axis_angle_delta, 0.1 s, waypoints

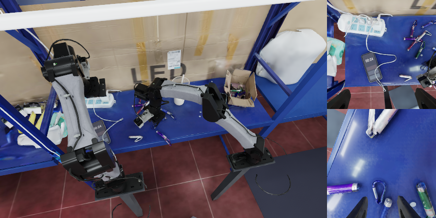R 273 117 37, -9 14 -99, 86 51 -1, 44. L 273 346 310, 49 -2 -87, -2 -100 1, 92. Camera -248 159 815, 61 -12 -79, -19 -98 -1

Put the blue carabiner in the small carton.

right position: -0.5 0.0 -1.6; rotation: -0.56 -0.05 0.83 1.4; gripper: 4.3
